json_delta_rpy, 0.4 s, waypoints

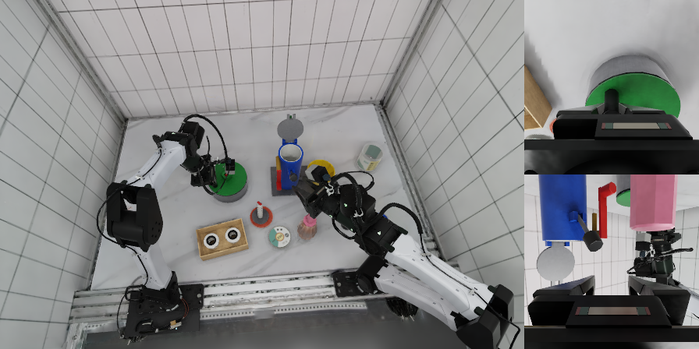R 239 -108 243, 74 62 -26, -64 77 0, 41. L 352 164 100, 1 -30 -95, 100 0 1, 18. Camera -121 13 933, 50 -2 -86, -7 -100 -2

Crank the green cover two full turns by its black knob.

{"right": {"position": {"x": 0.0, "y": 0.0, "z": 0.1}, "rotation": {"roll": 0.1, "pitch": -0.1, "yaw": 0.1}}, "left": {"position": {"x": -17.2, "y": -54.2, "z": -0.2}, "rotation": {"roll": 2.1, "pitch": 0.1, "yaw": 1.0}, "grip": 0.14}}
